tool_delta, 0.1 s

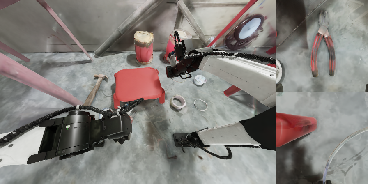R 209 415 352, -8 90 42, 98 0 20, 4. L -89 420 41, 19 95 24, 79 0 -62, 94. Camera 564, -1 88 47, 100 1 0

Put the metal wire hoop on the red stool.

R520440459507495486496 L500500500
